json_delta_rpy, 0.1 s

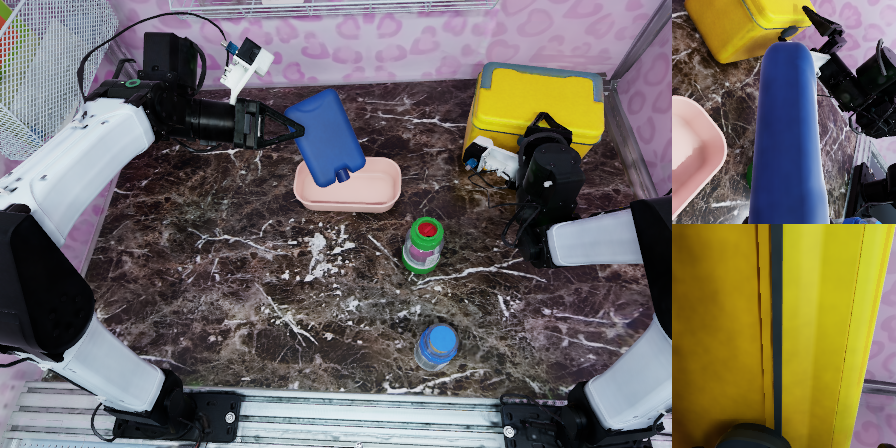R 459 -297 134, 95 -24 -19, 18 -4 98, 71. L 386 107 250, 13 -92 -36, -60 -36 71, 25. Camera -4 -8 699, 46 9 -88, 4 -100 -8

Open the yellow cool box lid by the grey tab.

{"right": {"grip": 0.76}, "left": {"grip": 0.00}}
